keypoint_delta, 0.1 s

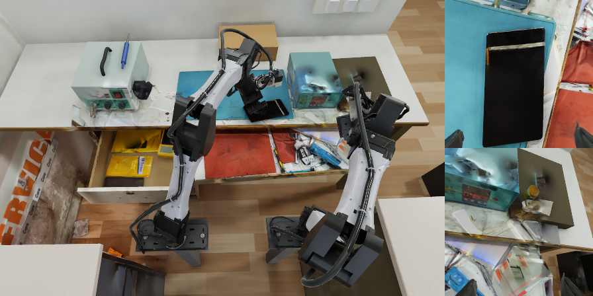R 381 647 458, 25 59 76, 92 -40 1, 68. L 112 742 594, 45 89 9, 25 -3 -97, 91. Camera 871, -2 87 48, 100 2 0

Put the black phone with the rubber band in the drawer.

R500500500496502500504498500 L507496500505498495509497505
